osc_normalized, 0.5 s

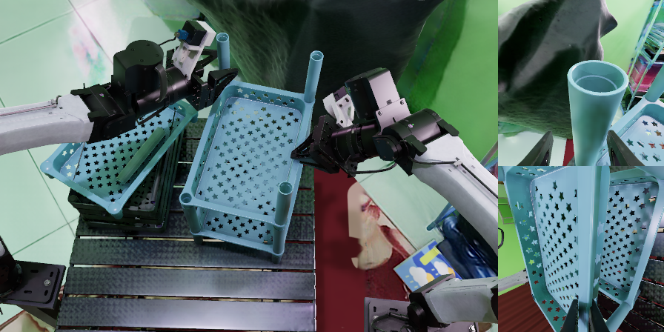R 223 -138 211, 11 71 -69, -9 -69 -72, 11. L 372 15 255, 69 -69 -24, -70 -71 1, 54. Camera -220 -93 988, 47 5 -88, 11 -99 0

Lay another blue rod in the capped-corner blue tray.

[0.000, 0.000, 0.000, 0.000, 0.000, 0.000, 1.00, 0.000, -0.001, 0.002, -0.004, -0.004, -0.004, -0.15]
